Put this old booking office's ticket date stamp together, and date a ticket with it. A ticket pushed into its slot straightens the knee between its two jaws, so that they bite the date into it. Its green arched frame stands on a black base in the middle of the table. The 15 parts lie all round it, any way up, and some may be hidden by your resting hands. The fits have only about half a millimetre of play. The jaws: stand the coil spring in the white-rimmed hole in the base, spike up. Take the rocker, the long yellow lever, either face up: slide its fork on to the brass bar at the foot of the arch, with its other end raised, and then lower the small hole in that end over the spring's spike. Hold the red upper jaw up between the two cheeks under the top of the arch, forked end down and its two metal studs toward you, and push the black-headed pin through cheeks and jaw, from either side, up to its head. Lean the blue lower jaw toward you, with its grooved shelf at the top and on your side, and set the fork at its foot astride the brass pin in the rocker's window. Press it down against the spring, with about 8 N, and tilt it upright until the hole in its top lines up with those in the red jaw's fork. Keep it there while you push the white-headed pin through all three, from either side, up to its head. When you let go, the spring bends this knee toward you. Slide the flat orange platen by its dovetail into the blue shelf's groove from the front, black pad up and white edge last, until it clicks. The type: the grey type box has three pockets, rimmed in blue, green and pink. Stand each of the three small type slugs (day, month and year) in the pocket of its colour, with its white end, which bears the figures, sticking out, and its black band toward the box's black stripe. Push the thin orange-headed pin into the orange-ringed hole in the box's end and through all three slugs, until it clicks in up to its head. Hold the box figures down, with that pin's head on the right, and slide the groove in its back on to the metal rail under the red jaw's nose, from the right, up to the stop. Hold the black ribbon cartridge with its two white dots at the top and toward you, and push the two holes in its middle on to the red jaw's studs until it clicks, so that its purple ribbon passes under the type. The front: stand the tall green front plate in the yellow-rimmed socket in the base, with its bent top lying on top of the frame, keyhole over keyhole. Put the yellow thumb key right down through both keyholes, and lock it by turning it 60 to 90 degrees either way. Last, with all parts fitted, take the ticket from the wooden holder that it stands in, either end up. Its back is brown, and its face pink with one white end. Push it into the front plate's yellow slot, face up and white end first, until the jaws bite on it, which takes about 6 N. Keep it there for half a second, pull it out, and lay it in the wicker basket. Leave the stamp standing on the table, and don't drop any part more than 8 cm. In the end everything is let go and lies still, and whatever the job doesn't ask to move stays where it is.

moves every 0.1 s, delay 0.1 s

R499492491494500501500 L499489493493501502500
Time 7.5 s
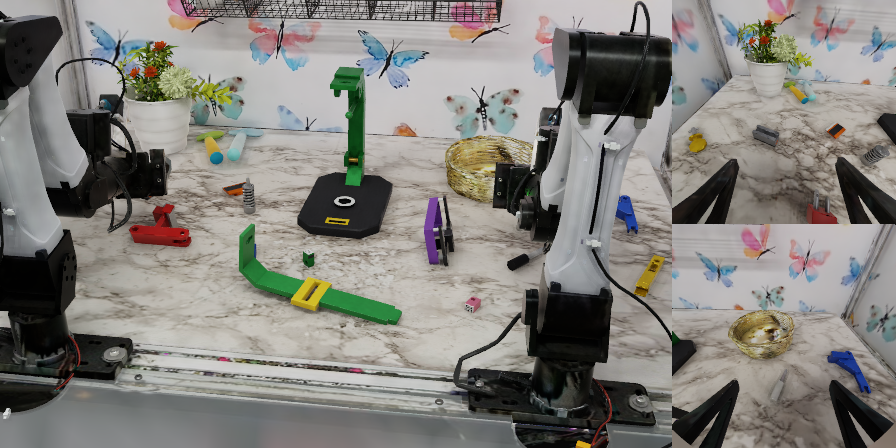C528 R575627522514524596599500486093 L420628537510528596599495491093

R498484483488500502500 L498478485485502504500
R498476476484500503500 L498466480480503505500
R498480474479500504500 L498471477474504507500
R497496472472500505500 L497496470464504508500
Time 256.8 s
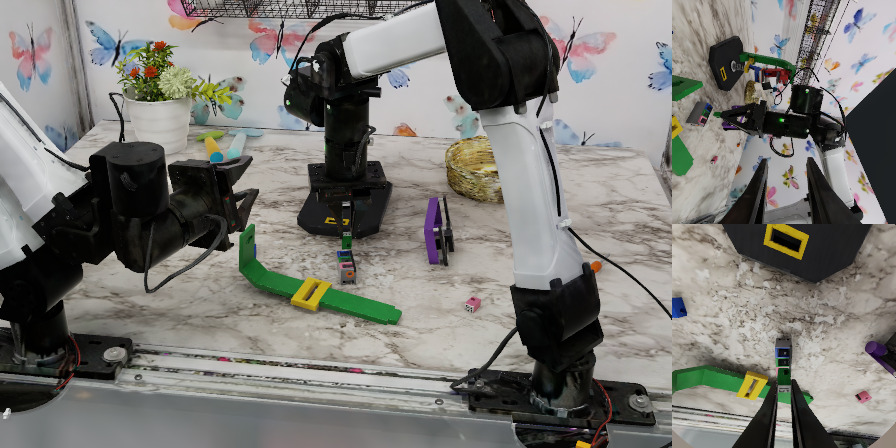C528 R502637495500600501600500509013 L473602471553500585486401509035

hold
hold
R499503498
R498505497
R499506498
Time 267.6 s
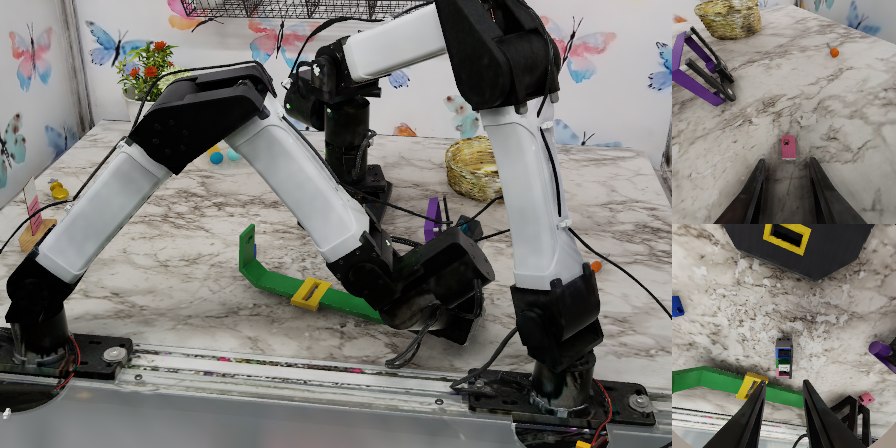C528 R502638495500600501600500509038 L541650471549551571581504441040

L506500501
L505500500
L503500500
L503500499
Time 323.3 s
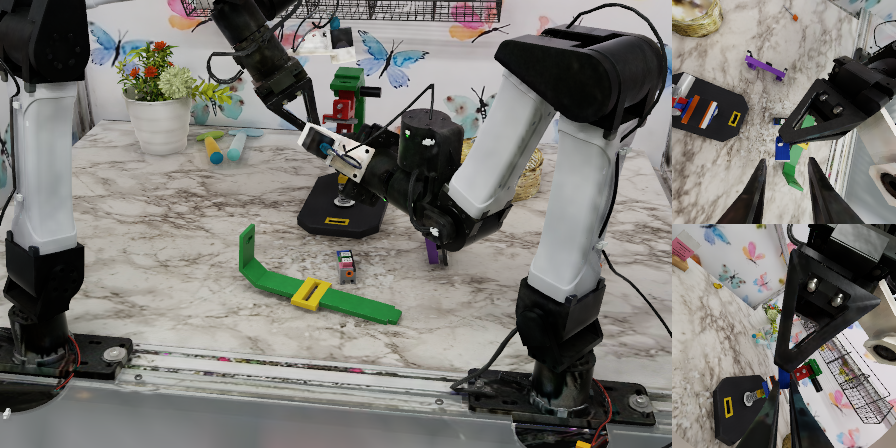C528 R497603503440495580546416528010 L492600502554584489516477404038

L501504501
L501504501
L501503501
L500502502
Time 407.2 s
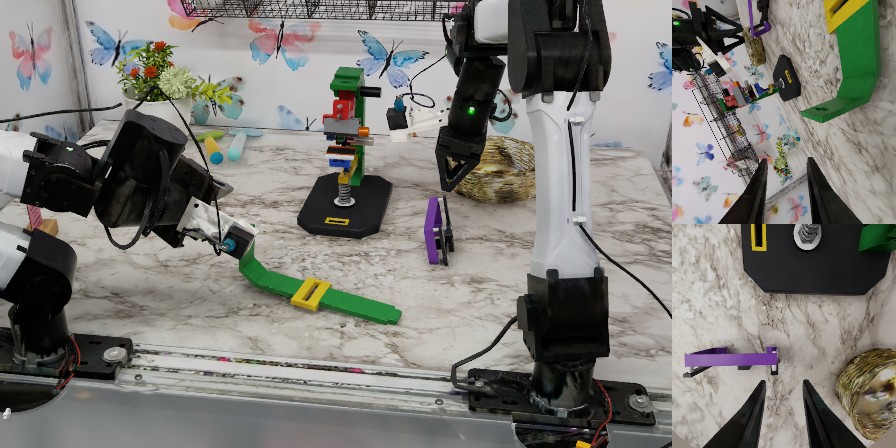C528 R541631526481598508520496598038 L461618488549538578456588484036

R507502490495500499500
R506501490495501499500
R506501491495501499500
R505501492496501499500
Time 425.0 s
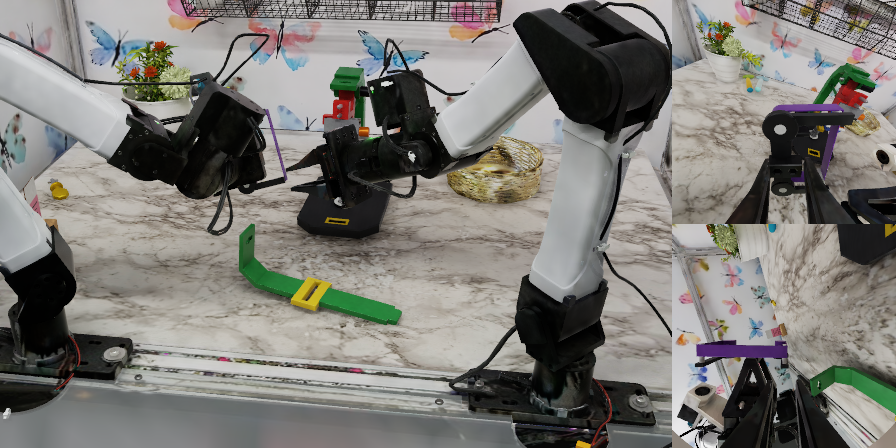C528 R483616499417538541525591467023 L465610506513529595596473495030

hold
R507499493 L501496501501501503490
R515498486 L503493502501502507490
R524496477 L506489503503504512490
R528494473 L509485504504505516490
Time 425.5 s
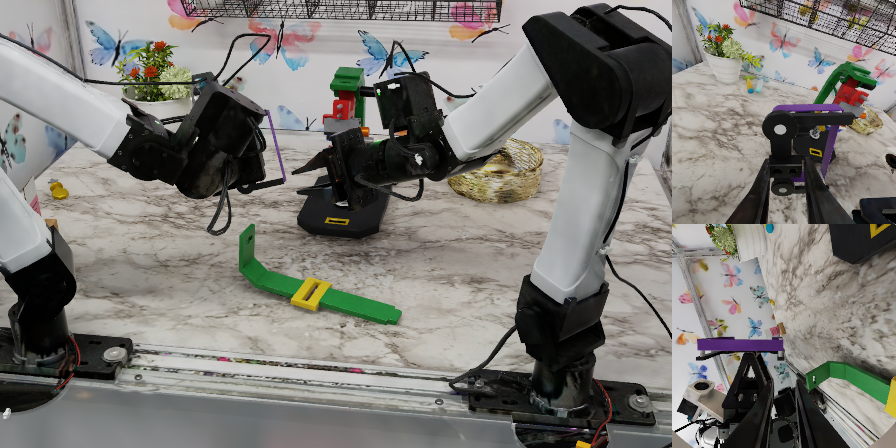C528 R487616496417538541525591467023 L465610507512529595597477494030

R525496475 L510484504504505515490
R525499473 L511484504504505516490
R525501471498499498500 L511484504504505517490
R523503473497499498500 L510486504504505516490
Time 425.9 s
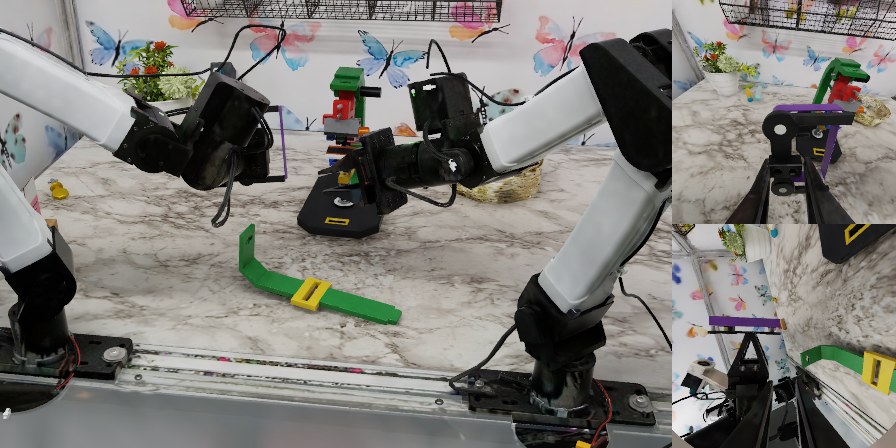C528 R496612488417536543523592469023 L468607508513528595599493489030

R523505471497498498500 L511486505504505517490
R524511468496498498500 L512486505504505518490
R521514470495498497500 L512486505504505515490
R517515472496498497500 L514486505505506517490
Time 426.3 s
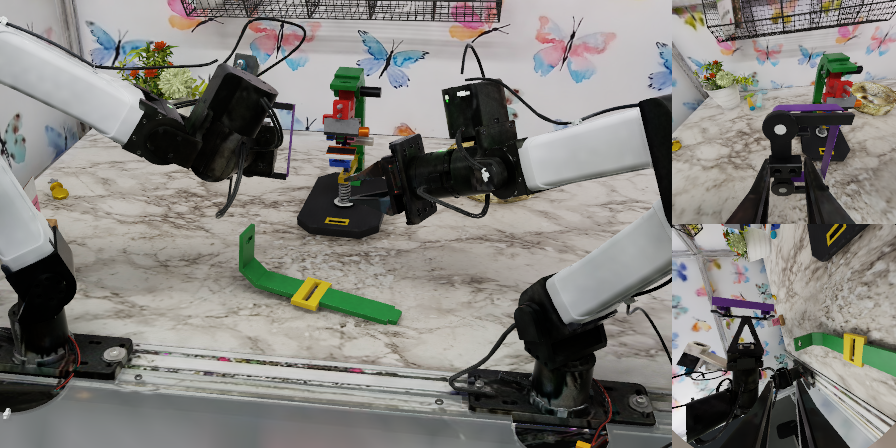C528 R504611479417535543523593470023 L470604509513527595598511483030

R514515475496499497500 L515486506505506520490
R512517479495499498500 L519485507506507521490
R509517483495499498500 L521482507506507521490
R505512491496499498500 L520483507507508522490
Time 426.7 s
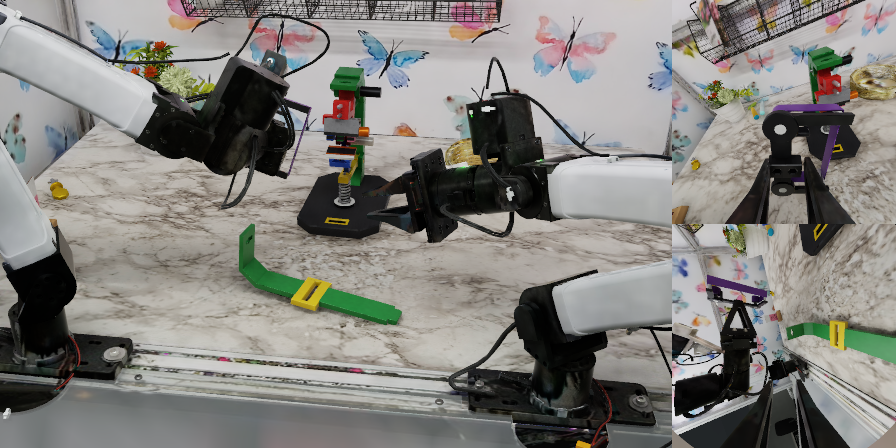C528 R509612472417534543523593471023 L474603510513526596592532478030

R501509494497499498500 L521484508507508522490
R500505498 L521486508507508522490
R500503499 L523486509507508522490
R499503499 L524487508506509521490
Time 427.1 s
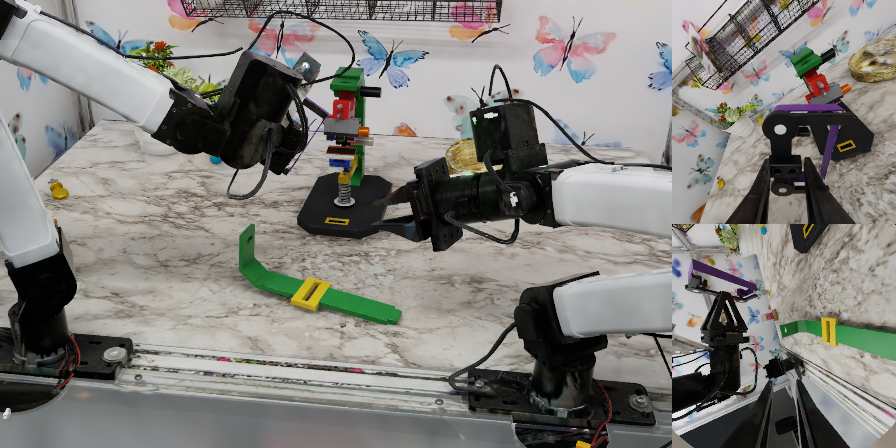C528 R510615470417536542524592469023 L479601512514525596579556474030

R499502499 L524487509506509521490
L524488508506510521490
L525489508506510521490
L525490508506510521490
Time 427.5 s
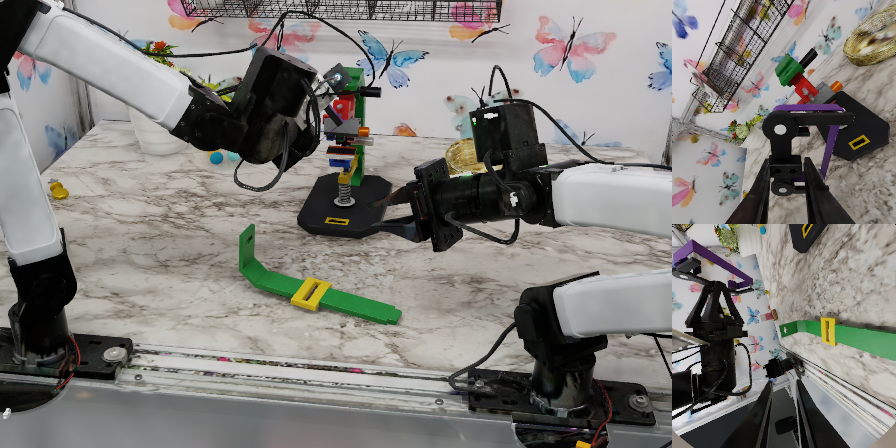C528 R510615470417537542525592468023 L484600515515524596560575472030

L525491509506510520490
L524492509506510520490
L524492509506510520490
L524492509507511520490
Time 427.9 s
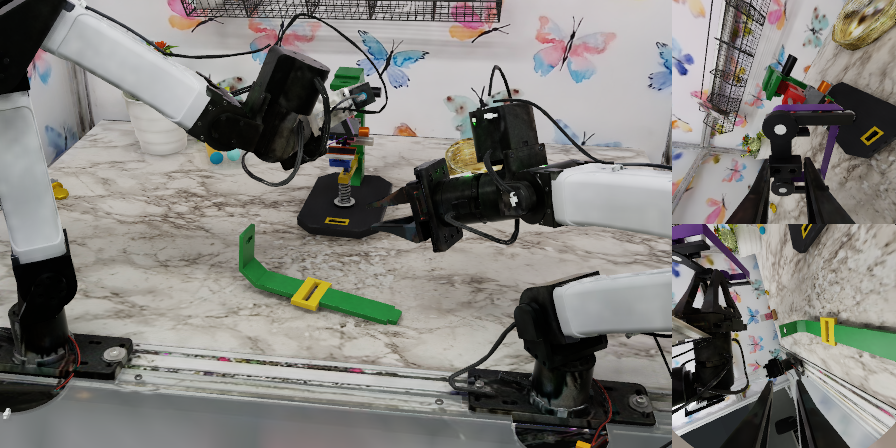C528 R510615470417537542525592468023 L488601517516524596537589472030

L524493509507511520490
L522494509506510519490
L520493509506510517490
L518492507505509512490
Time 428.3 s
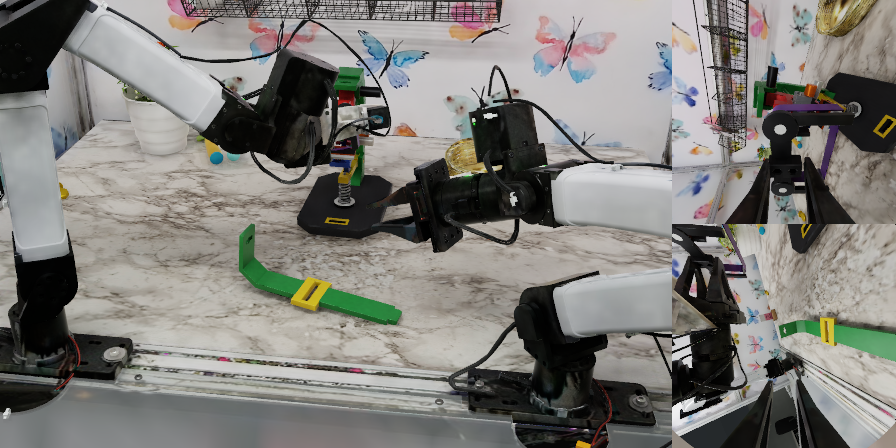C528 R510615470417537542525591468023 L492602520518524596511596474030

L516492507505508510490
L517493506504507509490
L517494506504506506490
L516494506503506503490
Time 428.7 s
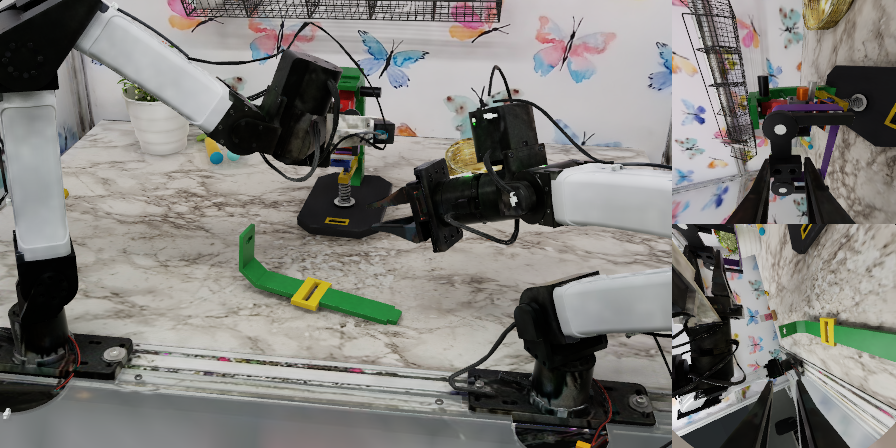C528 R510615470417537542525591468023 L494603522519524595494597477030

L514493505502505500490
L512491504502504497490
L512489502502503495490
L511490501501503494490
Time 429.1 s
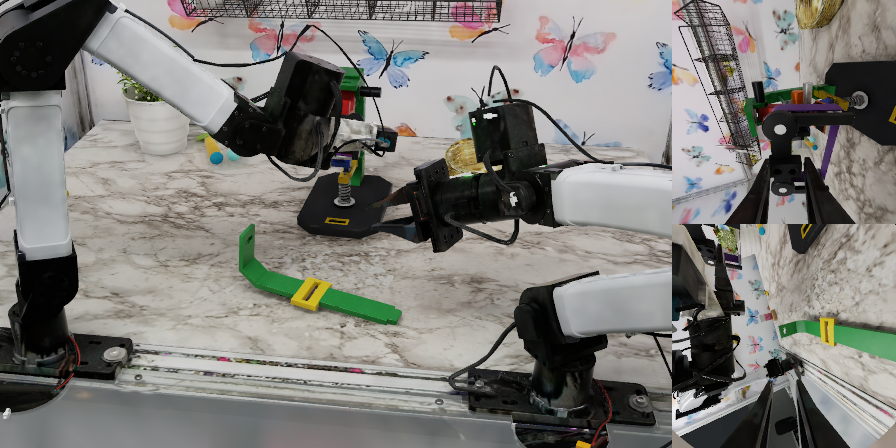C528 R510615470417537542525591468023 L495604523520524595488597478030

L511491501501503494490
L511491501501502494490
L509492501501502495490
L506494500500501496490
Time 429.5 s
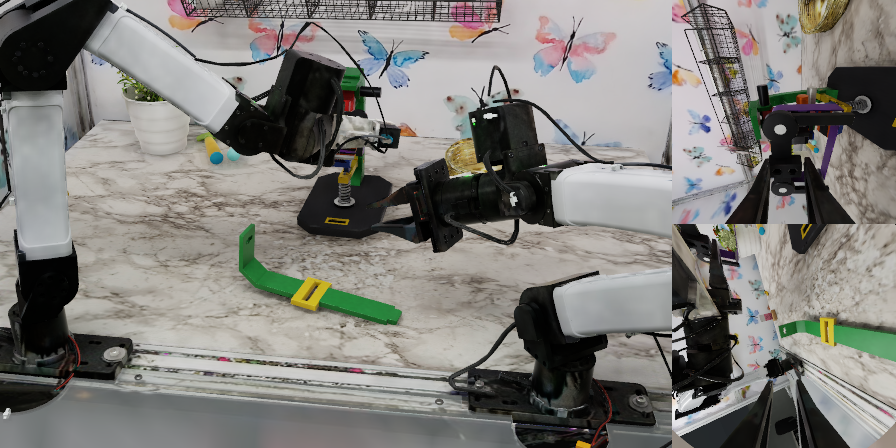C528 R510615470417537542525591468023 L497603523522523595490597479030

L503497500
hold
hold
hold
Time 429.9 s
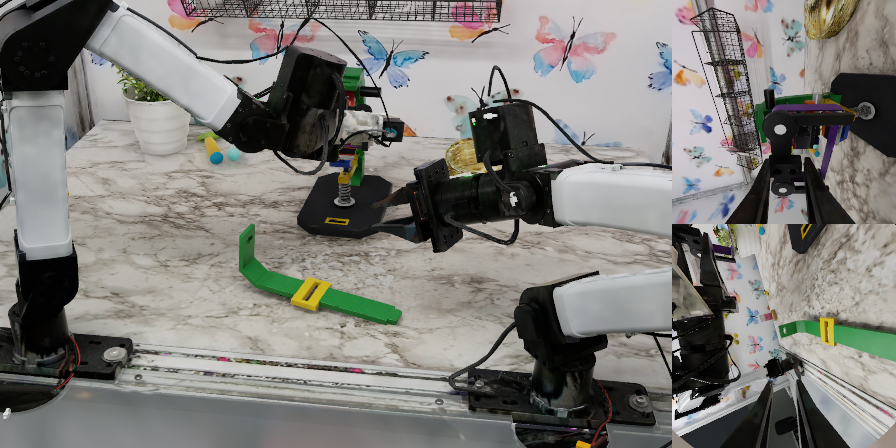C528 R510615470417537542525591468023 L498601524523522595492598480030

hold
hold
hold
hold
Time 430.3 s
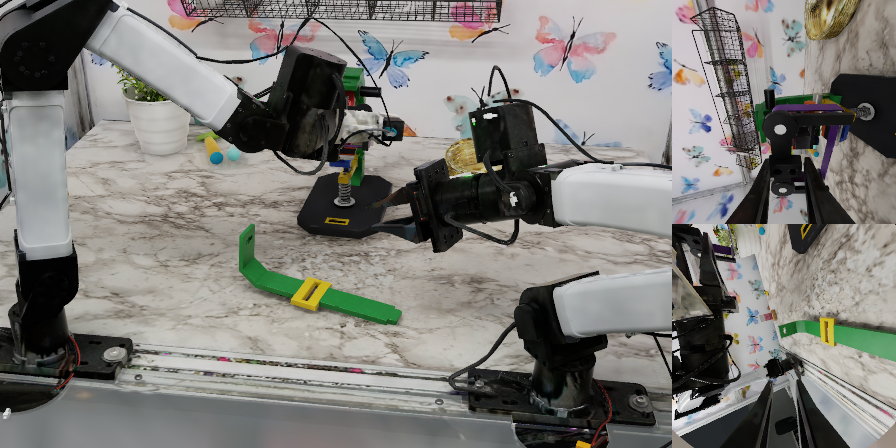C528 R510615470417537542525591468023 L498601524523522595493598479030

hold
hold
hold
hold
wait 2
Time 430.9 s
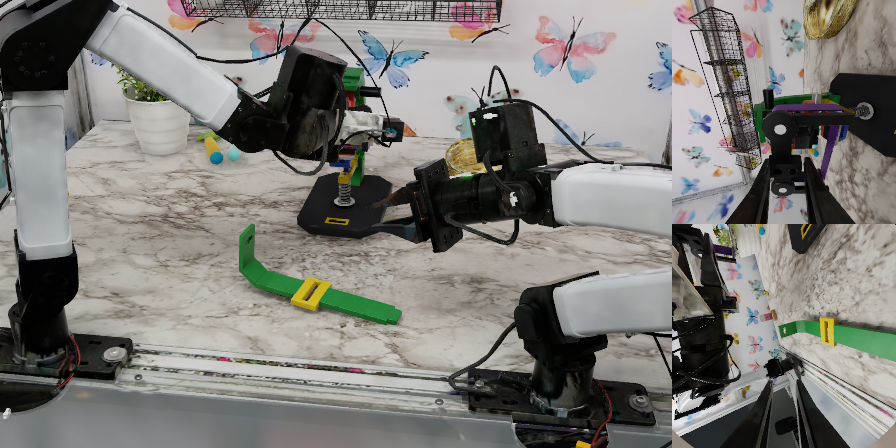C528 R510615470417537542525591468023 L498602524523522595492597479030

L501501501501499500490
L501501503501498500490
L502501505501497500490
L502500506501496499490
L501498506501496499490
L498499505501497499490
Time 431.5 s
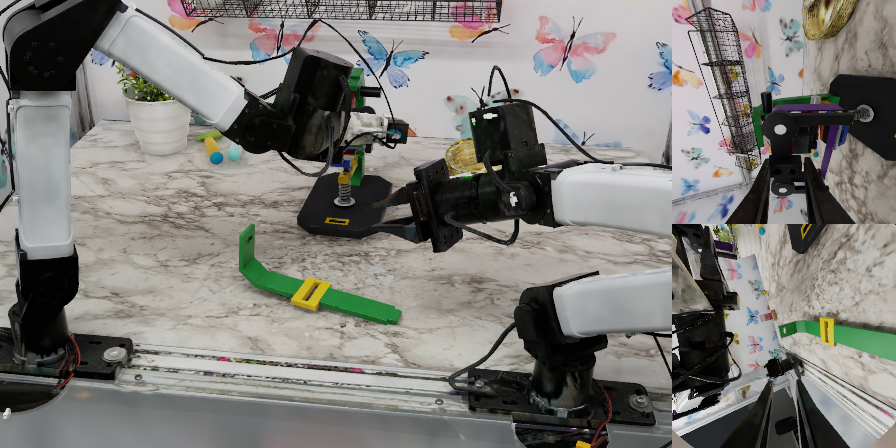C528 R510615470417537542525591468023 L500602525522522595492597479030

L497500504
L496501504
L496501504
L497501504
L497501504
L498500504
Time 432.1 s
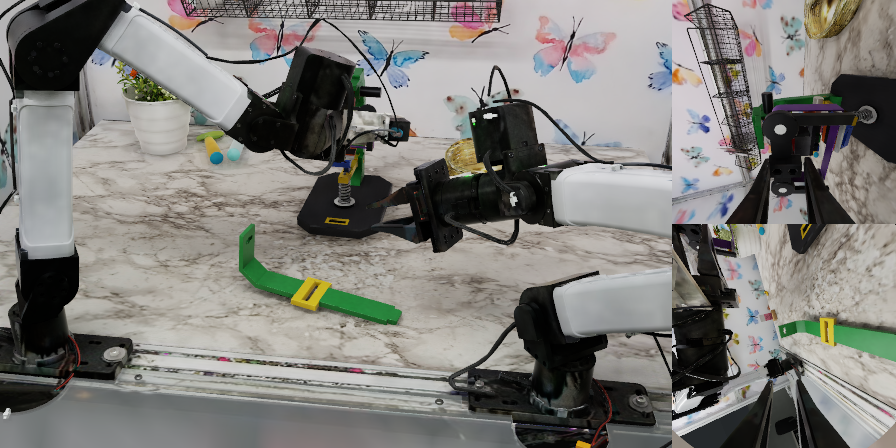C528 R510615470417537542525591468023 L500602525521522595493597479030

L498500504
L498499503
L499499503
L499498503
L499499504
L499498504
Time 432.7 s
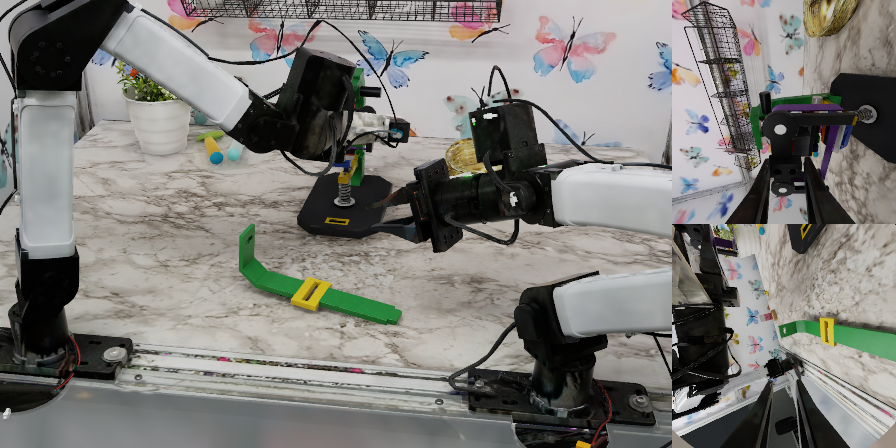C528 R510615470417537542525591468023 L499603526521522595493597479030

L499498503
L500498502
L500498502
L500499502
hold
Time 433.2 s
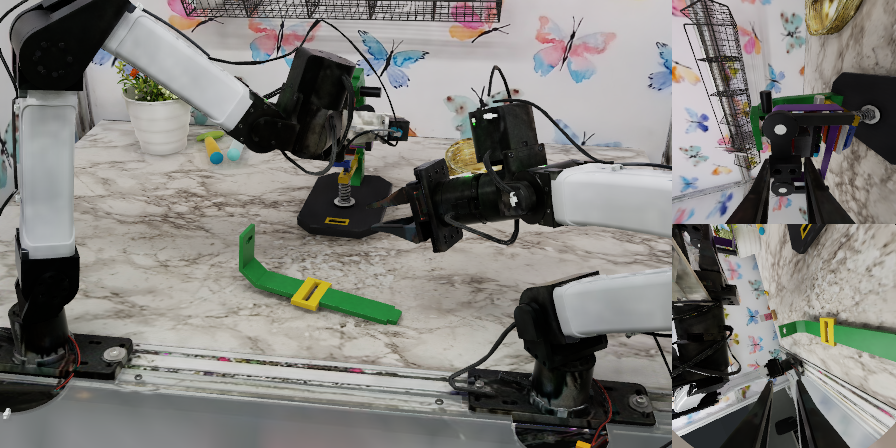C528 R510615470417537542525591468023 L499603527520522595493598479030

hold
L501500501
hold
L501500502
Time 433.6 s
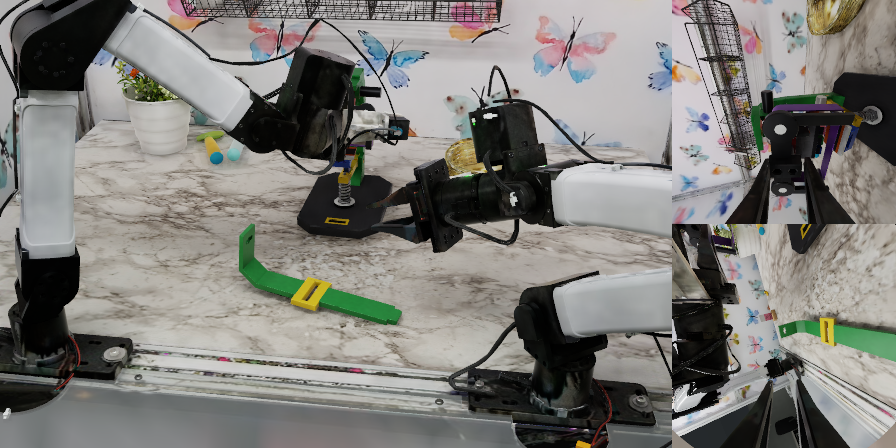C528 R510615470417537542525591468023 L499603527520521596494598479030

L500500503
L501500504
L501501504
L502501504
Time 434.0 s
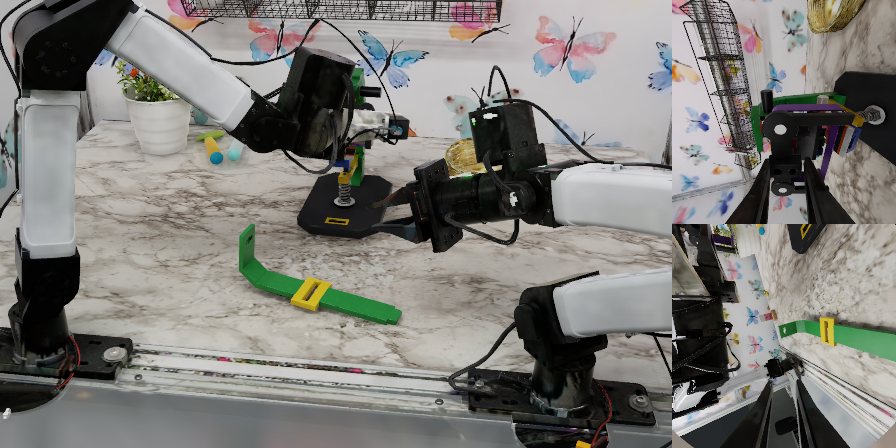C528 R510615470417537542525591468023 L499603528520521596493598480030

L502501503
L502501503
L502501503
L502500501
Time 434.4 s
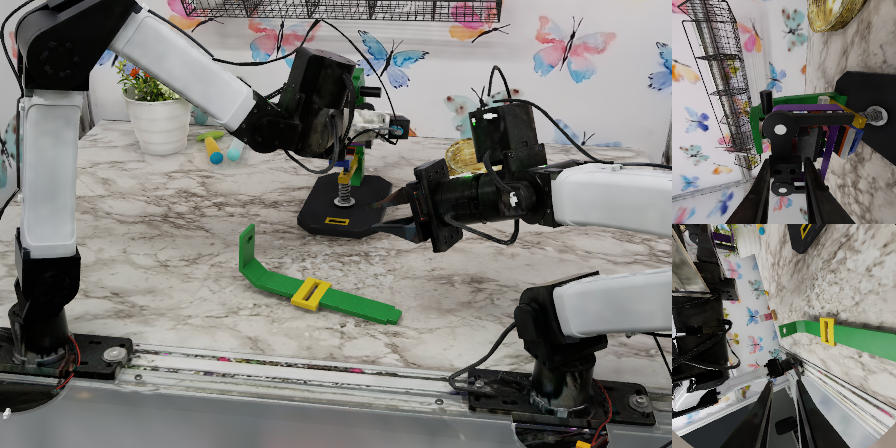C528 R510615470417537542525591468023 L499603529519521596493598480030

hold
hold
hold
L501501501
L501501502
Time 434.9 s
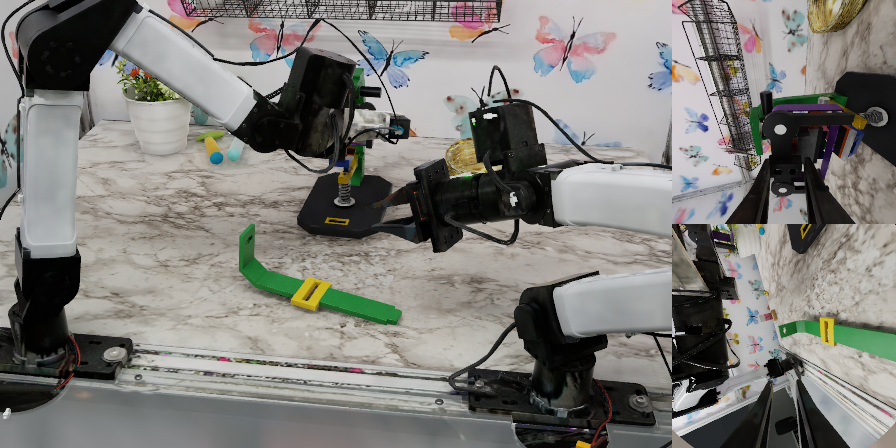C528 R510615470417537542525591468023 L500603529520521596493598480030

L501501503
L501501503
L501501502
L500500502
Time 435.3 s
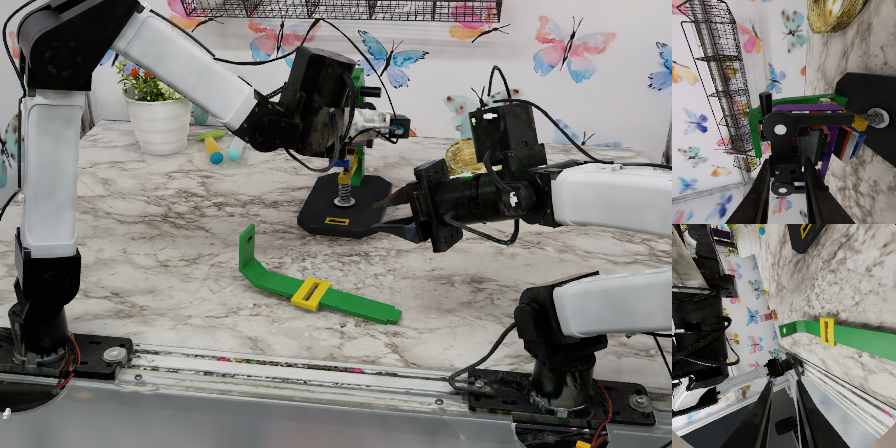C528 R510615470417537542525591468023 L500603530520522596493598479030

L501501502
L501501503
L501501503
L500501503
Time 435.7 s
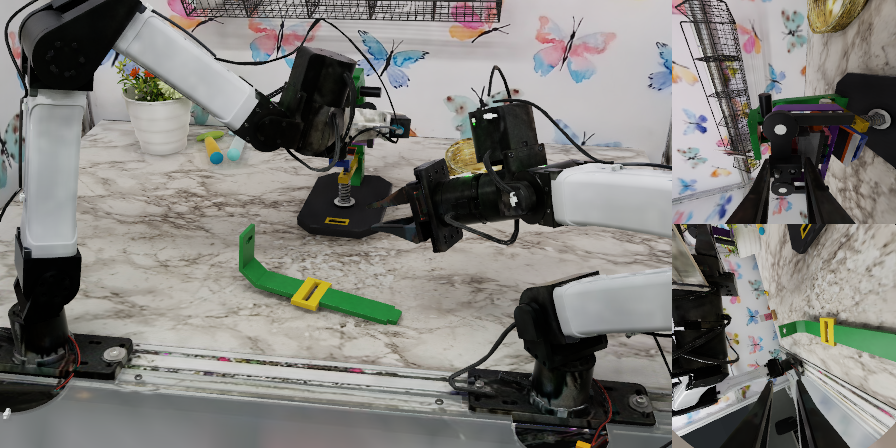C528 R510615470417537542525591468023 L500603531520522596493598479030

L500500502
L501500502
L501501502
L501501503
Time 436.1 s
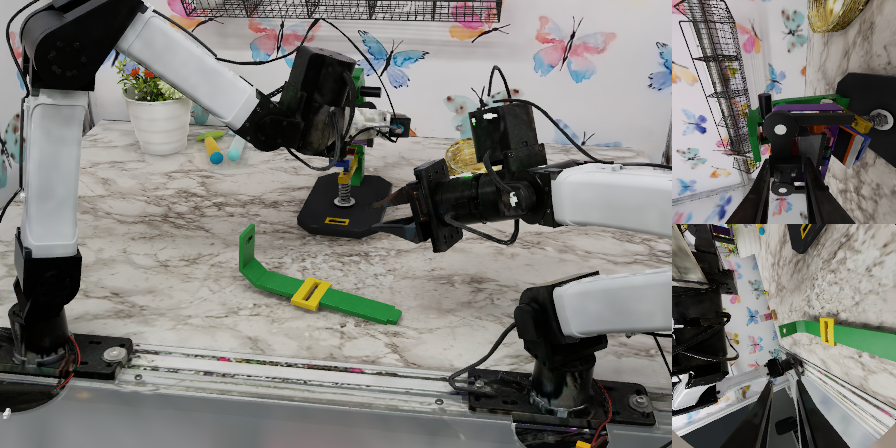C528 R510615470417537542525591468023 L500603532520522596493598479030

L501501503
L501501504
L500501504
L500501504
L500501504
L500501504
L500501504
L500501504
L500501504
L500501504
L500501504
L500501504
L500501504
L500501504
L500501504
L500500502
L500500500
L500500500500500500525
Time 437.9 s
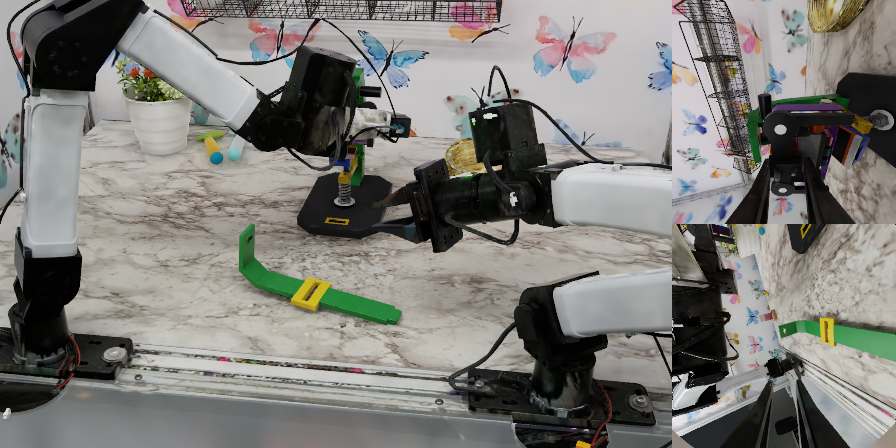C528 R510615470417537542525591468023 L500603532520522596493598479030

L500500499500500500525
L500500499500500500517
L501501497
L500501492
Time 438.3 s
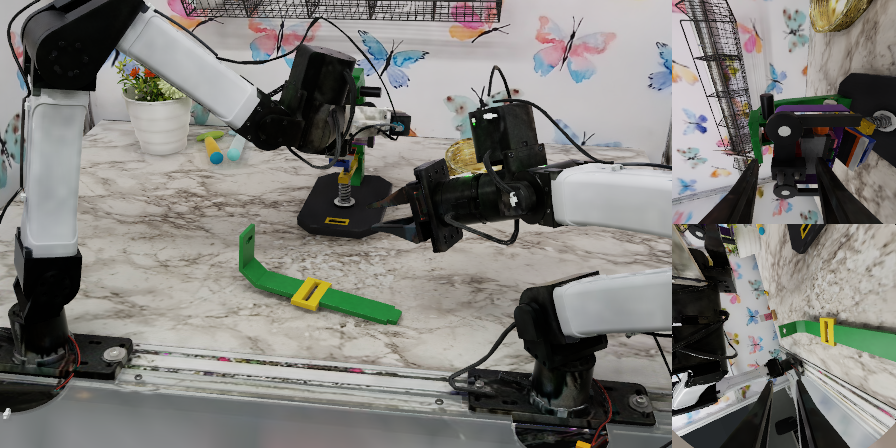C528 R510615470417537542525591468023 L500603532520521596494598480053

L500501488
L497499481
L494498473
R500501500501497498500 L488489475
R500503500502494495500 L480480481
R499503500506490492500 L473469490
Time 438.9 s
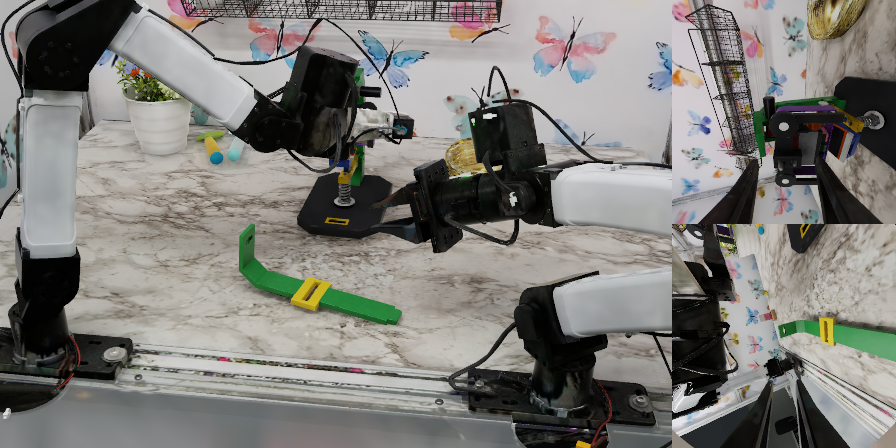C528 R510616470417538541526591468023 L501601527522521595493598480053

R498499500509487490500 L470466493
R498492502512487492500 L474472495498498503500
R497490502513485492500 L474472499498499503500
R497493501514484491500 L474469501498500503500
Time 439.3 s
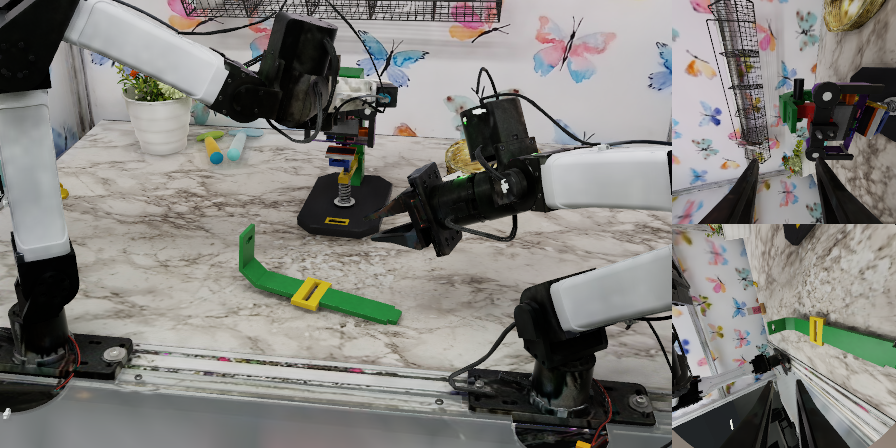C528 R509619470417545534538589474023 L495590526521519596496598481053

R496494501512486492500 L477472499498500503500
R495496500513484490513 L478471499498501503500
R494497500514482489513 L481473498498501503500
R492499501516480488516 L482481498498501504500
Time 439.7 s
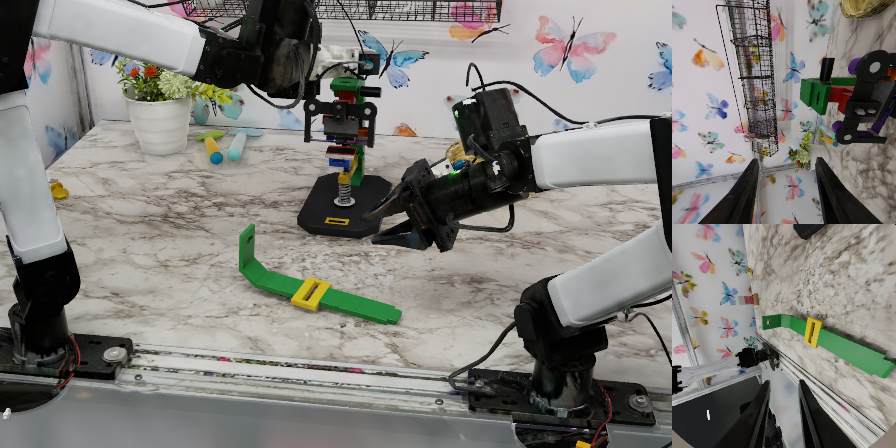C528 R508620470418551527549586487032 L488579528520519596496598481053

R491501501516479487509 L484485496498501504500
R491503500516478487514 L489493495498502503500
R492504502517479486510 L493497495499502503500
R492504505518479486515 L495498495
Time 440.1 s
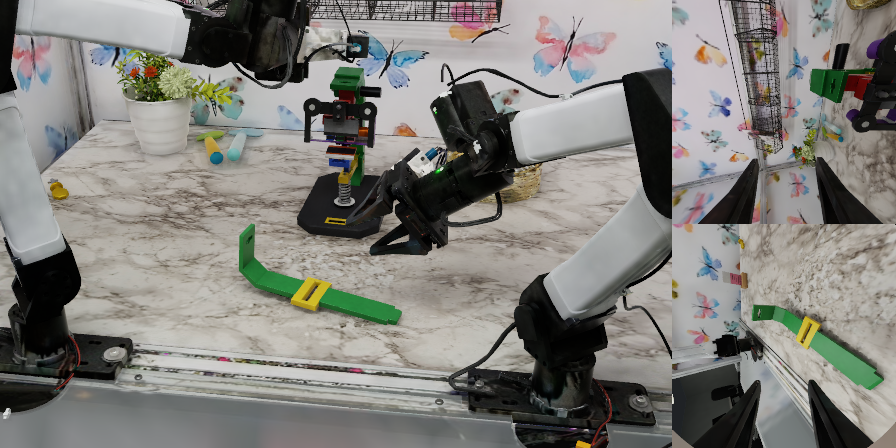C528 R505623471421559516561579506051 L485575529519521596495598480053

R492506505517480486510 L495498495
R492507506517480486514 L495498495
R493508506517480486509 L495498495
R492508506516480486514 L495498495
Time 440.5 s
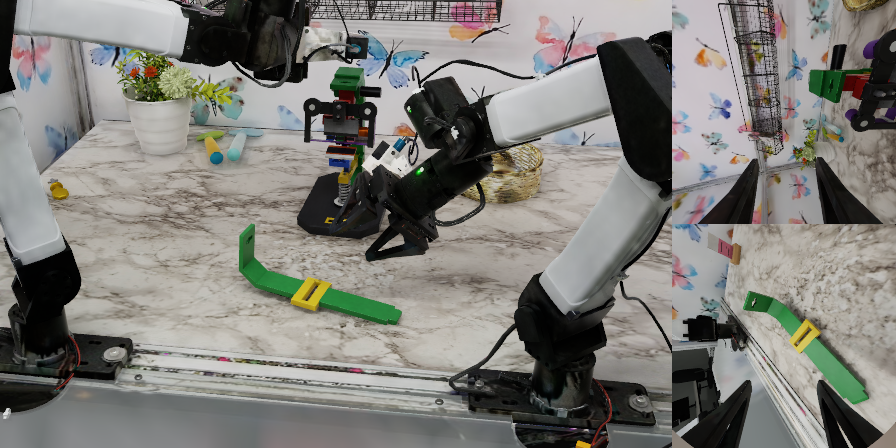C528 R502626471427568510567568529069 L485575529520521596493598480053

R492509506516480485510 L497501496
R492510507516481485512 L499504498
R493510507516481485508 L501506499
R494511507515481485505 L501507499
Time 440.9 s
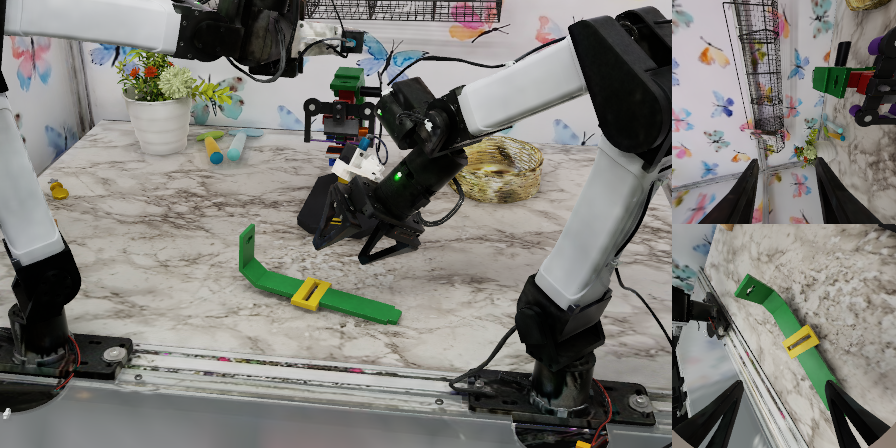C528 R499630472436576506568553551086 L484573528521520596494598480053

R494511508515481485500 L501506499
R494511508515481485500 L500505500
R494511507515481485500 L500502501
R495511507514481485500
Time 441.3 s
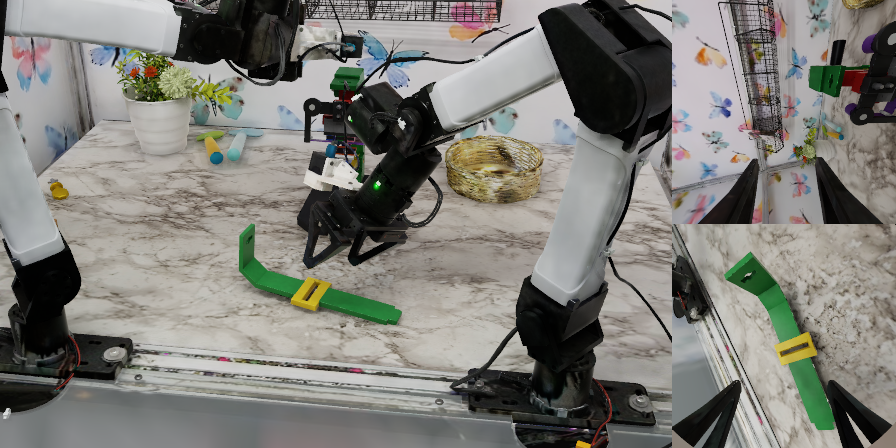C528 R496635474446584505562536569088 L484574528520521596493598480053

R496510507514481485500
R499506507510486488500
R499505506510487489500
R499505505509488489500
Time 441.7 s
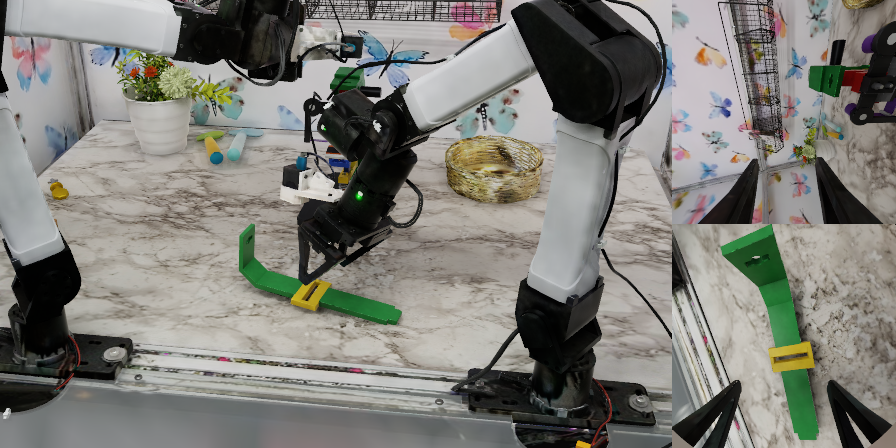C528 R494639475456590507553520583088 L484574528520521596493598480053

R498506504509488490500
R499506504508488490500
R500505505508488490500
R499504505507490492500
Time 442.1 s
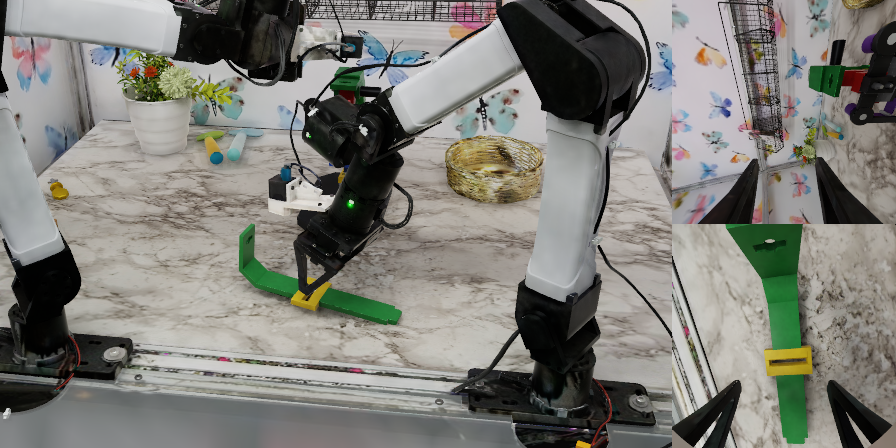C528 R493641475463593510544508589088 L484574528520521596493598480053

R498504504505492493500
R500502503503495495500
R499500504502497497500
R500498503
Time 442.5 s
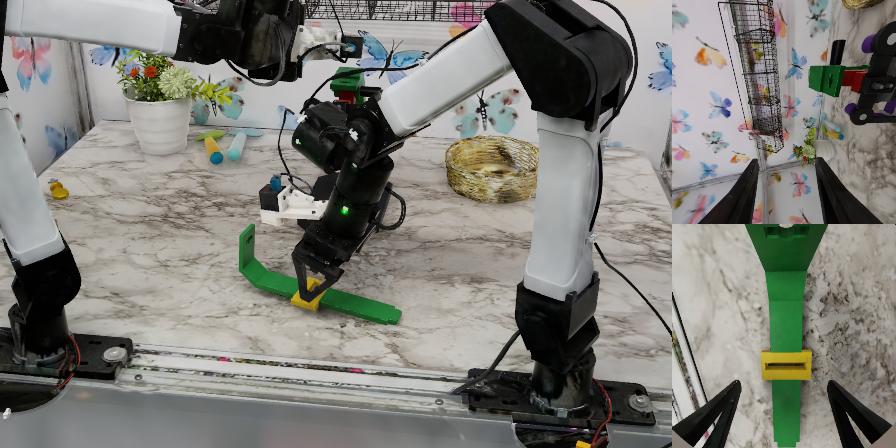C528 R493643476468594511538502592088 L484574528520521596493598480053

R499497503
R499497502
R499497502
R499498501
